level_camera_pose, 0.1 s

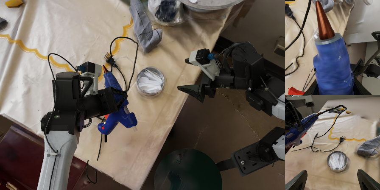R 123 856 320, -88 41 24, 30 9 95, 87. L -70 874 258, 63 64 43, 72 -70 -1, 50. Camera 1055, 0 96 29, 100 0 0
R531714330412541524530509595087 L482718315563564543572430499050

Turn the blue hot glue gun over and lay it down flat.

R523718324405531507509507599086 L486707313579543544556420479008
